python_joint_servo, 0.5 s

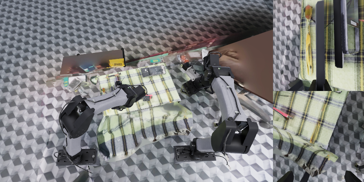R joints -6 82 73 -65 -18 -35, 305 -283 186, 28 30 -91, 54 -83 -10, 75. L joints -52 113 81 -66 -31 -63, 278 106 79, 34 43 -84, 22 -90 -37, 10. Camera -103 -17 950, 46 0 -89, -3 -100 -2
right.servo_j([-0.100, 1.438, 1.276, -1.129, -0.315, -0.615])
right.gripper.move(0.075)
left.servo_j([-0.902, 1.968, 1.413, -1.154, -0.548, -1.101])
left.gripper.move(0.010)

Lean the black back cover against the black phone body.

right.servo_j([-0.093, 1.390, 1.249, -1.098, -0.285, -0.640])
right.gripper.move(0.076)
left.servo_j([-0.914, 1.991, 1.373, -1.088, -0.590, -1.133])
left.gripper.move(0.000)
